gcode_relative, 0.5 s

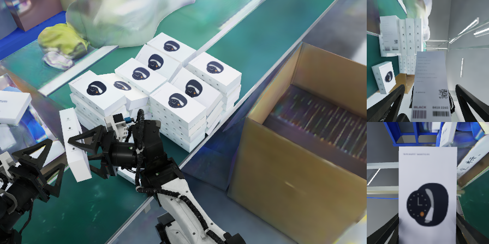R 265 -187 261, 83 55 -1, -2 0 -100, 79. L 301 -142 259, 26 -97 -2, 2 -1 100, 94. Camera -203 -6 912, 40 -48 -78, -77 -63 -1

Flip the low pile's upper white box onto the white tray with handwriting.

T1 G91 G1 X-7.3 Y31.3 Z0.9 A0.0 B-0.5 C7.0 S68.7
T2 G91 G1 X0.4 Y-0.3 Z1.8 A-0.2 B-0.2 C0.0 S94.0
